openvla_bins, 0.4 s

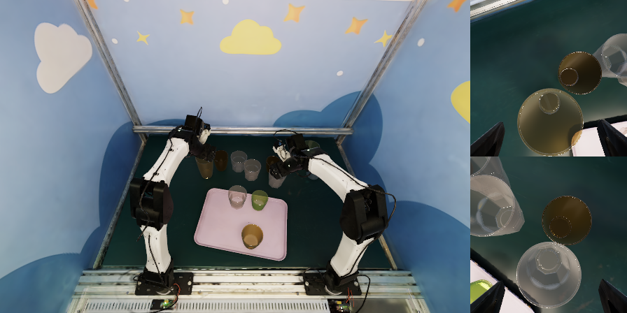R 209 56 931, -22 23 95, 88 -36 30, 97. L -144 -16 926, 16 20 97, 94 28 -21, 97. Camera 879, 2 -64 -77

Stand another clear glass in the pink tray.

128 128 128 129 128 128 255 128 128 128 128 128 128 255
